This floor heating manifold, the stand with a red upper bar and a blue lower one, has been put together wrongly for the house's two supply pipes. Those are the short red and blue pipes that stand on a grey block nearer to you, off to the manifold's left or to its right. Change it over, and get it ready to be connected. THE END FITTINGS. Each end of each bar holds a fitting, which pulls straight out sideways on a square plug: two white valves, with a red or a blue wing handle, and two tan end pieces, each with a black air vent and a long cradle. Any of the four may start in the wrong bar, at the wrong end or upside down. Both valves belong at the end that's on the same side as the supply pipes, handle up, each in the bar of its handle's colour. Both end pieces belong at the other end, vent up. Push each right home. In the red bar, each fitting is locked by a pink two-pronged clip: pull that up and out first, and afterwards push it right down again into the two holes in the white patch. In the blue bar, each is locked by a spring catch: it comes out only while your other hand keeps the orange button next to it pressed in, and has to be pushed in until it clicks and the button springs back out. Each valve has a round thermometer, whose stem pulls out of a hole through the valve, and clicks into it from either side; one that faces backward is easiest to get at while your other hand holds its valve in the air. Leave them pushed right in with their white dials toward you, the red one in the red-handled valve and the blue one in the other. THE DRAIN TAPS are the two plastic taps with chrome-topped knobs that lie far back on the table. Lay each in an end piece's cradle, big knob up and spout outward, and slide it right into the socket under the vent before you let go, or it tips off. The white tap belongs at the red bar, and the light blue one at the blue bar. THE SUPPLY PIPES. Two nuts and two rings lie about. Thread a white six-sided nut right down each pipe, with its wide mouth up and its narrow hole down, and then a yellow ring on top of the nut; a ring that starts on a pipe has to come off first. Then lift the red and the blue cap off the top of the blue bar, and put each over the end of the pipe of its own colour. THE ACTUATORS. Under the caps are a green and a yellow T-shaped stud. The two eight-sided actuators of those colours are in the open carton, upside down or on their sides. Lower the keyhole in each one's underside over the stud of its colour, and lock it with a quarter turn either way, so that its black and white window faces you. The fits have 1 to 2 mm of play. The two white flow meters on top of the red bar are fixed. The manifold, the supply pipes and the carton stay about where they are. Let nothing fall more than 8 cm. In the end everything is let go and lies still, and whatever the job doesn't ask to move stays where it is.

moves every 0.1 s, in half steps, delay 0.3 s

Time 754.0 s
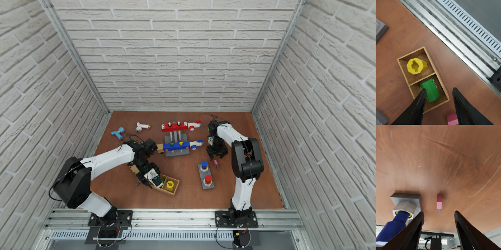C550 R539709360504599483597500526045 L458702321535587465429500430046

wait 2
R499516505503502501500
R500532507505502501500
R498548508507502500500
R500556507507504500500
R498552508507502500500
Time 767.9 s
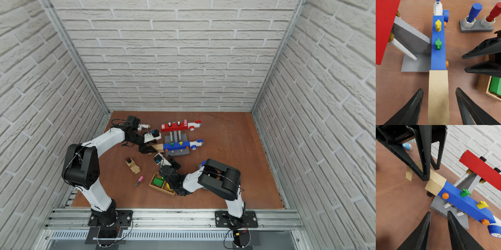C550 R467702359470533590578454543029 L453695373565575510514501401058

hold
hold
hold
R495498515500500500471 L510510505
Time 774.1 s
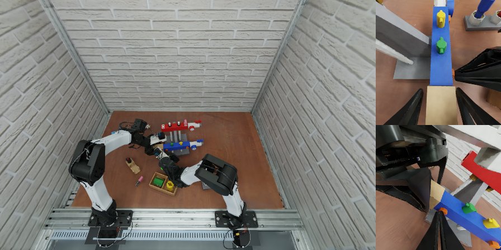C550 R465702369469534589577453544000 L459703375564576510515501401058

R505508501
R505508501
R505508501
R505508501
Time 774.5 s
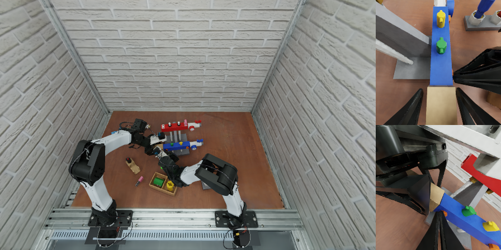C550 R465701369469533589577453544000 L459703375564576510515501401058

R505508501
R508508493
R510508485
R510506485
R510506485
R510508485
R509508483
R510508485
R506504487
R500502488
R499502487
R498500489
R498498492
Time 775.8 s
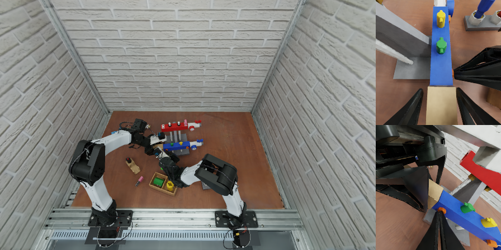C550 R466702369472533590577452542000 L459703375564576510515501401058

R494494494
R494494494
R496494500
R495494508
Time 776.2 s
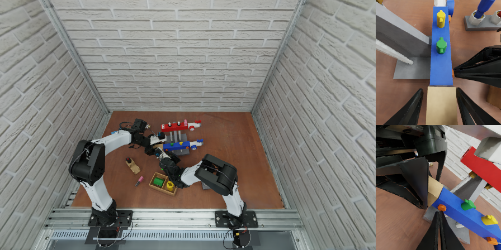C550 R467703369472534590577452542000 L459703375564576510515501401058

R496494512
R496492516
R495492515
R491492512
R491492512
R491492512
R491492512
R491492512
R495494510
R496500505
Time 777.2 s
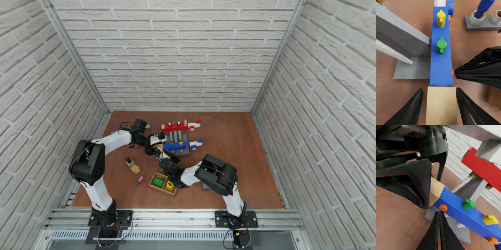C550 R466703368471534590577453543000 L459703375564576510515501401058

R498500504
R498500504
hold
hold
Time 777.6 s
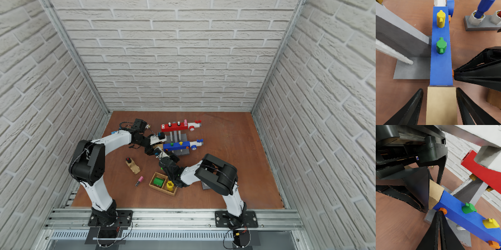C550 R465702369470534589577453544000 L459703375564576510515501401058

hold
R500500504 L500500500500500500460
R500500507 L500500500500500500460
R500500507 L500500500502500499460
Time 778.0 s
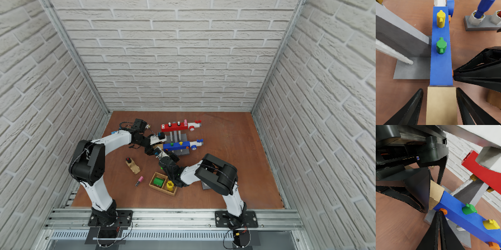C550 R465702369470534589576453544000 L459703375564576510515501401058

R500500504 L499500503503500501463
R500500504 L499500503503500501463
R500500504 L499500503503500501463
R500500504 L498500501500500504490
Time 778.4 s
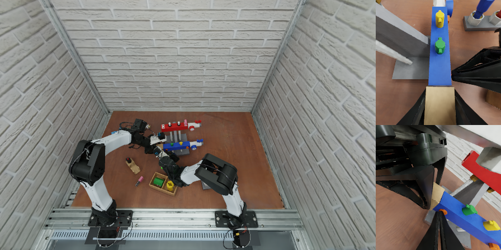C550 R465702370470534589576453544000 L459703375565576510515500401037

L496502500499500510490
L493502500497500514490
L492502498497500518490
L493502500497500514490
L496502500496500509490
L491500501499502505490
L484500500
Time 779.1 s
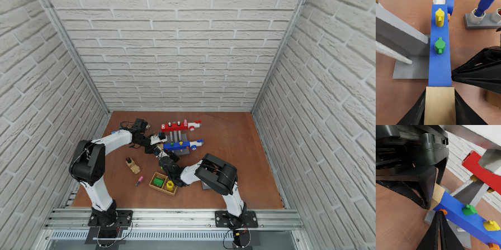C550 R465702370470534589576453544000 L459703375562578510515501401037

L481500500
L477500497
L477500497
L479500496496500505490
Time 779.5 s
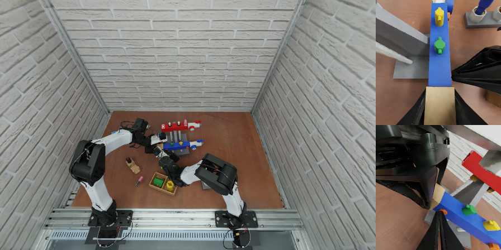C550 R465702370470534589576453544000 L459703375561578510514502401037

L484500496496498505490
L485500498496498505490
L485500498496498505490
L485500498496498505490
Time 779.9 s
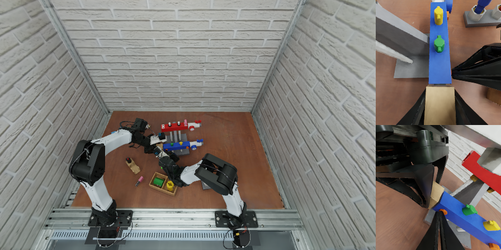C550 R465702370470534589576453544000 L458703375562578510513502401037

L485498498
L488498500
L493500500
hold
hold
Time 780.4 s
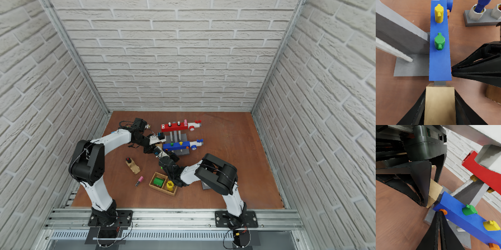C550 R465702370470534589576453544000 L457703375561579509513501401037

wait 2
L486500497
L473500493500502500490
L461500493
L455500495500498500490
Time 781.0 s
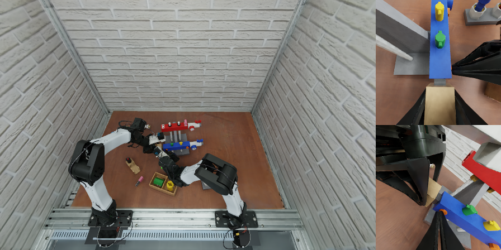C550 R465702370470534589576453544000 L457703375560579509513501401037

L471500494
L497492490501504495490
L514486492504506491490
L517482494504506491490
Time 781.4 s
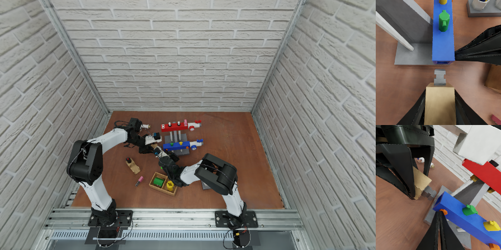C550 R465702370470534589576453544000 L448705374557582509516500401037

L519482496505504490490
L519482496504504488490
L518482499504504488490
L517482501505504490490
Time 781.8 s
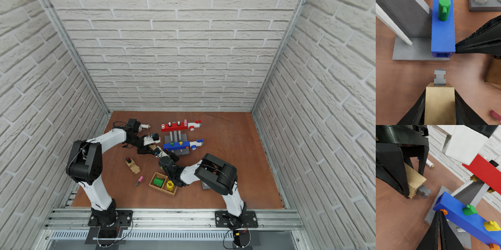C550 R465702370470534589576453544000 L447706374556582508515499401037

L515486502504502491490
L511490503503502493490
L507496500
hold
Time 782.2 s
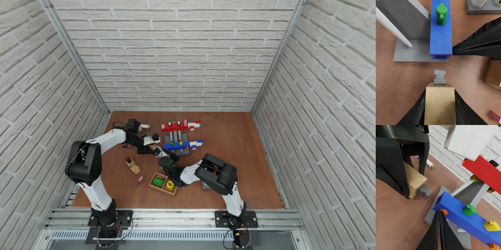C550 R465702370470534589576453544000 L448704374558581509514501401037

hold
hold
hold
hold
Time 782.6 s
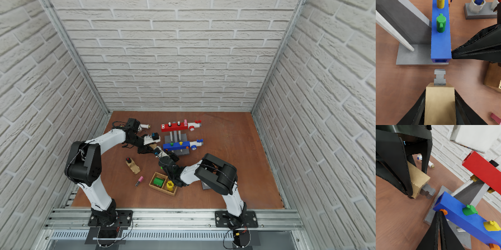C550 R465702370470534589576453544000 L449703374560579509514501401037

R505500485503502501540 L496496493486488499490
R509500469503504501540 L494492487470476497490
R520496460503508501533 L490478476446454493490
R532494457503514501508 L487462471427436488490
R527496460500510500500 L483440473417420487490
R518492468 L477426474412412486490
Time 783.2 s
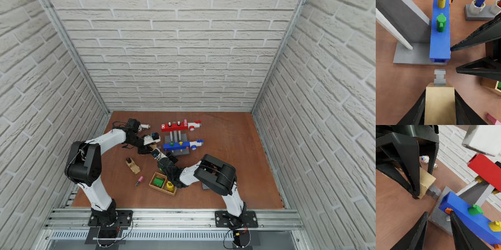C550 R463703367468534588575453546043 L449703372560580506521491403037

R510488470500500500500 L478416476411410484490
R510492473 L482414478412412483490
R511478472496502516500 L490416483412416478490
R516464472495504534500 L497418488413418476490
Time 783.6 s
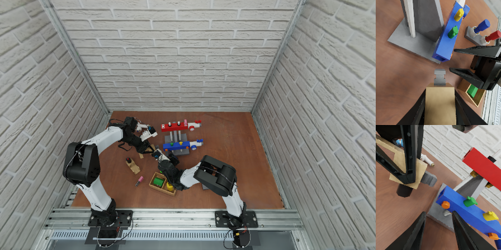C550 R466704366472533590577452542046 L447695369564576501552456427037

R518446468491508555500 L505420492412422474490
R514434468489512570500 L510422497411424472490
R509424462486514588500 L518426503409426473490
R507420458484516601500 L522430505407428474490
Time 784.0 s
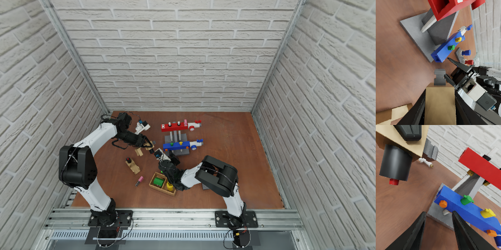C550 R467701366471532590583461540046 L446683368572569500567431473037

R508422451482514605500 L527436507409434478490
R509424450480512603500 L532442506412438478490
R513432452481510593500 L534450503414446482490
R515440456482508583500 L537454499417452482490
